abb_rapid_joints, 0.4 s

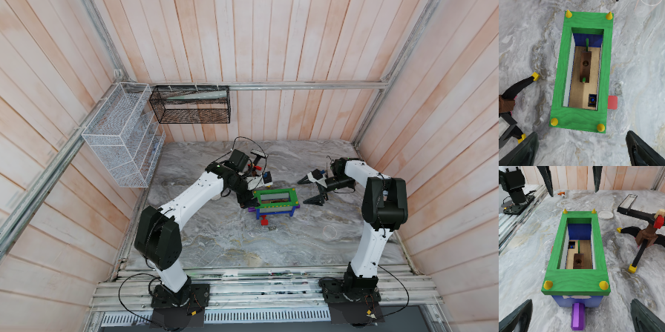R joints -4 116 83 -74 -66 -108, 343 -172 132, -6 92 -38, 100 6 0, 92. L joints -32 98 84 -50 23 43, 314 29 167, 13 -54 -83, -98 -17 -5, 85. Camera -117 59 880, 63 -1 -78, -2 -100 0
T_ROB_R: MoveAbsJ [-3.6,116.1,83.2,-73.7,-66.2,-108.4], vmax, fine, tool0;
T_ROB_R: g_MoveTo 91.5;
T_ROB_L: MoveAbsJ [-32.2,98.0,84.4,-49.8,22.7,43.5], vmax, fine, tool0;
T_ROB_L: g_MoveTo 84.6;

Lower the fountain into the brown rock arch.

T_ROB_R: MoveAbsJ [-4.1,114.5,83.5,-75.7,-64.6,-108.7], vmax, fine, tool0;
T_ROB_R: g_MoveTo 92.2;
T_ROB_L: MoveAbsJ [-29.0,91.0,75.9,-53.1,16.5,46.6], vmax, fine, tool0;
T_ROB_L: g_MoveTo 77.5;
